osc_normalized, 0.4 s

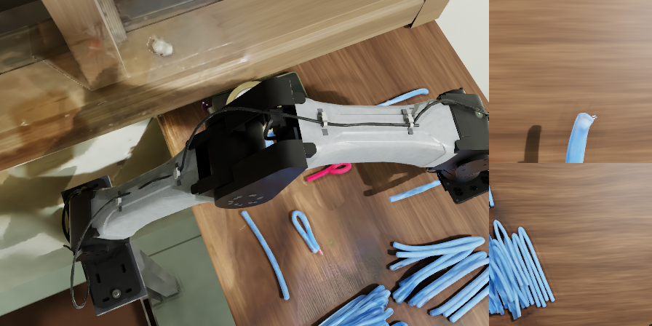R 280 -272 313, 48 -3 -88, -3 -100 1, 92. L 560 98 56, 41 -1 -91, -3 -100 0, 4. Camera 154 4 758, 13 32 -94, 92 -38 0

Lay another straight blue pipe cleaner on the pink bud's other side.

[0.000, 0.000, 0.000, 0.000, 0.000, 0.000, -1.00, 0.058, -0.017, -0.109, 0.008, 0.015, 0.004, 1.00]
